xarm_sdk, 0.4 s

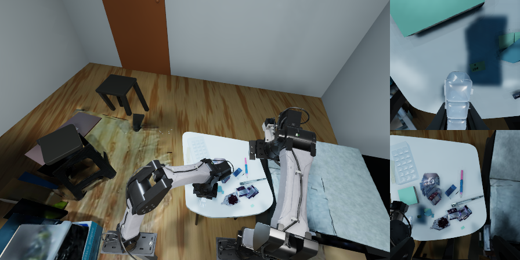R 275 -274 306, 43 2 -90, -1 -100 -3, 92. L 202 -70 42, 0 1 -100, -13 -99 -1, 22. Camera -122 -19 881, 65 1 -76, 5 -100 3
right.set_servo_cartesian([275.4, -274.0, 306.4, -178.3, -25.6, -1.4])
right.set_gripper_position(850)
left.set_servo_cartesian([201.6, -70.3, 42.4, -179.6, 0.2, -7.3])
left.set_gripper_position(207)

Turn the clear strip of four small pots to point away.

right.set_servo_cartesian([275.3, -274.0, 306.5, -178.3, -25.6, -1.4])
left.set_servo_cartesian([205.3, -69.8, 19.4, -179.3, 0.6, -5.2])
left.set_gripper_position(181)
